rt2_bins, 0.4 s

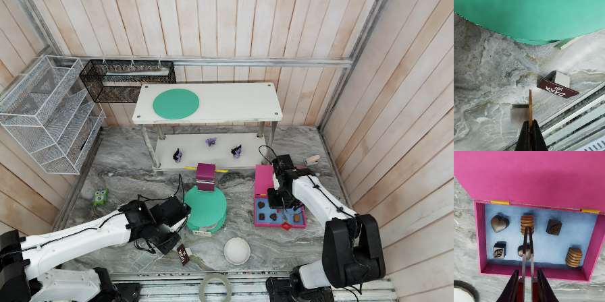R 270 -265 87, 16 0 -99, 2 -100 0, 20. L 144 118 99, 14 -7 -99, -65 -76 -3, 2. Camera -118 -57 882, 63 -2 -78, -2 -100 1

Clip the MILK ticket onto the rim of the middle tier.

0 128 128 128 128 128 128 219 121 109 137 125 127 78 255
